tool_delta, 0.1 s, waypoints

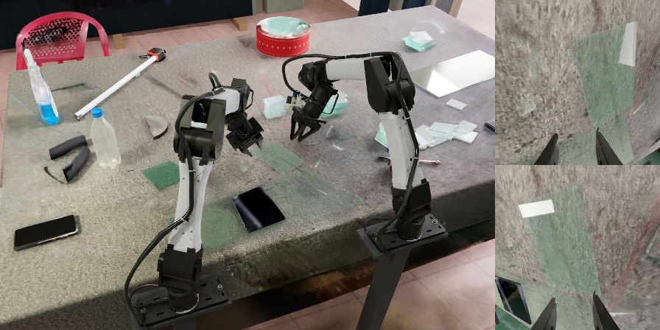R 157 819 1101, -41 90 -14, 80 43 41, 30. L 23 820 1036, 37 90 23, 81 -44 38, 31. Camera 891, 0 65 76, 100 0 0

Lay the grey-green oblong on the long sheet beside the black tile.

R500502503500499500499 L500500500500500501500
